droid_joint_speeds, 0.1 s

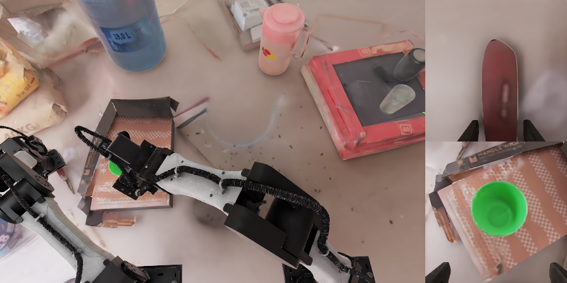R joints 59 128 94 -22 0 -1, 283 249 249, 29 49 -82, 87 -50 0, 94. L joints 47 165 115 -17 6 13, 399 639 19, 33 21 -92, 54 -84 0, 42. Camera 59 14 911, 41 3 -91, -4 -100 -5

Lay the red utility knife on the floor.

[0.01, -0.02, 0.00, -0.04, 0.01, 0.01, 0.00, 0.00, 0.00, 0.03, -0.06, 0.01, 0.02, 0.32]
